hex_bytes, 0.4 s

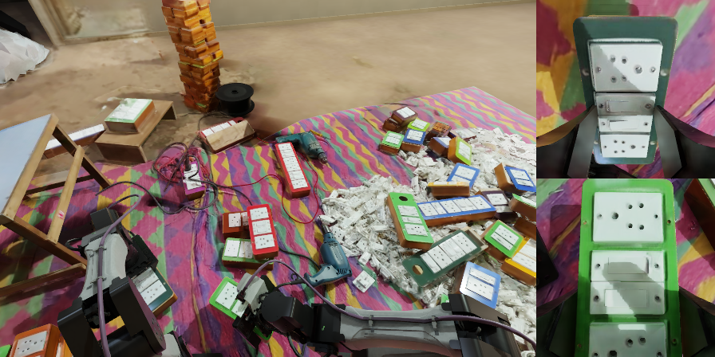R -61 726 222, -75 50 43, 49 -1 87, 81. L -378 730 322, -20 95 22, 71 -1 70, 57. Camera 816, -1 72 70, 100 2 0

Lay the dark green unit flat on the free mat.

8008008008008008003FA7C580089D80C80D804CF5
